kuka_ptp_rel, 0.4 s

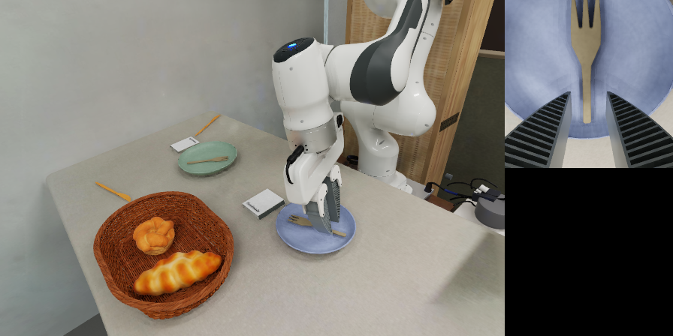R joints 3 -28 7 -149 15 117 118, 359 108 31, -8 16 -98, -95 -32 2, 37. Camera 745 412 514, -47 -69 -56, -78 62 -11

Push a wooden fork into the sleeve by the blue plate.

PTP_REL {A1 0.05, A2 -0.10, A3 -0.13, A4 -0.46, A5 0.28, A6 0.62, A7 -0.26}
GRIP(36.4)
